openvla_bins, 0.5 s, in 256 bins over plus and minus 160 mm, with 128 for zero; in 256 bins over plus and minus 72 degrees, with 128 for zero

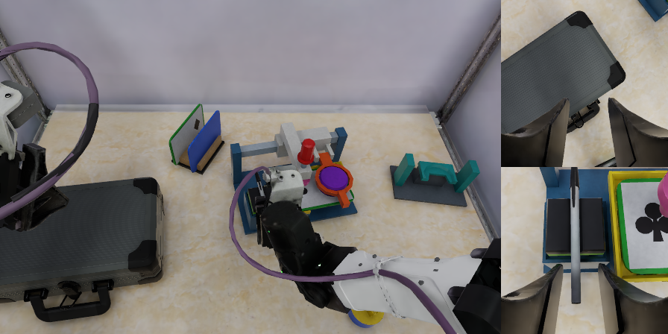R 42 100 722, -18 -44 88, 98 -14 14, 33. L -273 34 468, 30 -16 94, 91 34 -23, 38. Camera 719, 2 -61 -79

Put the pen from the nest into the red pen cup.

128 127 128 128 128 128 0 128 128 128 128 128 128 113
